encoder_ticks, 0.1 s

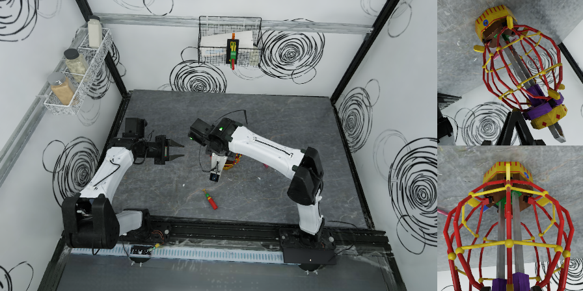R joints 60 112 108 -75 26 -109, 266 19 193, 46 -9 -88, 23 97 2, 29. L joints 1 67 47 -41 52 -91, 253 176 196, 32 -78 -53, 88 3 48, 30. Camera -197 24 930, 55 1 -84, 4 -100 1
2730,3326,3273,1190,2348,812,29,2057,2807,2580,1579,2641,1013,30

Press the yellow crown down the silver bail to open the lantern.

2730,3329,3283,1182,2352,812,30,2057,2807,2580,1579,2641,1013,30
